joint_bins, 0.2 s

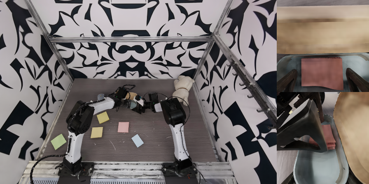R joints 16 135 74 20 -53 -34, 449 -27 12, 21 90 -39, 97 -23 0, 74. L joints -32 124 86 -19 -11 -16, 465 58 32, 54 -11 -83, -21 -98 -1, 89. Camera -118 -66 901, 62 1 -78, 1 -100 0

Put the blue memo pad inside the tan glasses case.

128 128 128 128 128 128 94 121 110 114 126 130 133 255
